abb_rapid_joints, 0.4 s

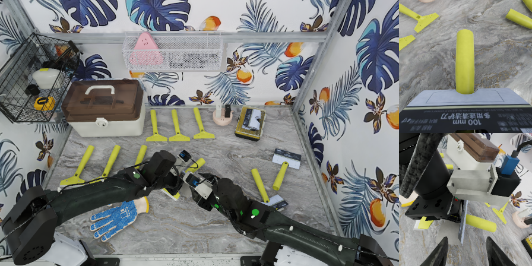R joints 54 54 30 0 14 -21, 226 -59 182, 70 58 -40, 71 -57 41, 50. L joints -48 88 55 -14 -1 -1, 279 -4 114, 47 -49 -74, -72 -69 0, 23. Camera -128 -61 883, 62 -1 -78, -1 -100 0
T_ROB_R: MoveAbsJ [54.4,54.1,29.7,0.2,13.6,-20.9], vmax, fine, tool0;
T_ROB_R: g_MoveTo 49.7;
T_ROB_L: MoveAbsJ [-48.4,88.2,55.3,-14.1,-1.2,-1.5], vmax, fine, tool0;
T_ROB_L: g_MoveTo 22.8;

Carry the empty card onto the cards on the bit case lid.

T_ROB_R: MoveAbsJ [54.3,53.9,29.8,1.4,18.4,-21.0], vmax, fine, tool0;
T_ROB_R: g_MoveTo 49.8;
T_ROB_L: MoveAbsJ [-47.6,86.7,56.5,-11.1,-2.0,-1.8], vmax, fine, tool0;
T_ROB_L: g_MoveTo 0.0;
